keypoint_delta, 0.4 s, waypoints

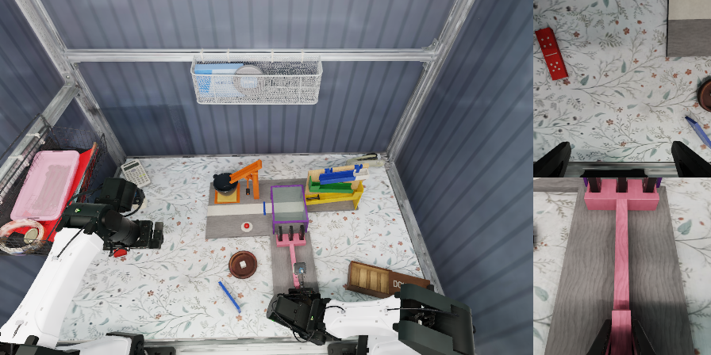R 85 888 288, -4 71 71, 100 0 6, 14. L -335 707 361, -1 96 29, 100 1 2, 88. Camera 925, -1 78 63, 100 1 0

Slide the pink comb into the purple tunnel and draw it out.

R496501516503498503494498503 L500500500
